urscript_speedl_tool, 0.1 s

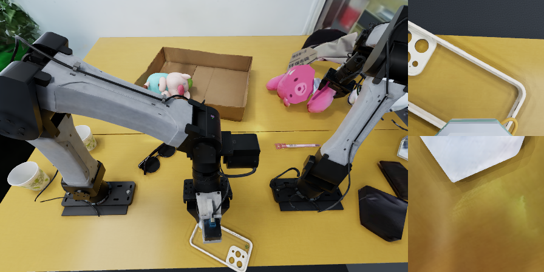R 485 493 580, -12 97 20, 80 21 -56, 51. L 9 465 108, 4 87 -49, -100 0 -7, 44. Camera 551, 0 80 60, 100 0 0

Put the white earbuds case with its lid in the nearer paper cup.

speedl(in_tool([0.010, -0.126, -0.083, 0.06, 0.08, -0.16]), a=5) # right
rq_move(227) # right
speedl(in_tool([-0.063, 0.033, -0.050, 0.20, -0.09, -0.40]), a=5) # left
rq_move(165) # left
